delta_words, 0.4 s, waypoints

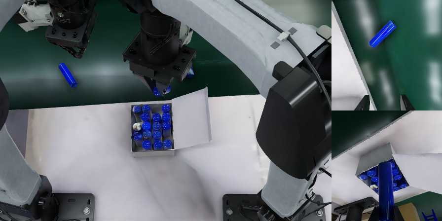R -21 532 229, -5 96 -27, 91 -7 -42, 17. L -184 575 341, -6 99 -9, 17 10 98, 38. Camera 685, -2 94 33, 100 2 0

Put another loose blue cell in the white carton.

R left 16 down 15 near 18 tipnear 6 cw 1 close 13 L left 79 down 21 away 94 tipaway 4 ccw 5 tipleft 25 open 1
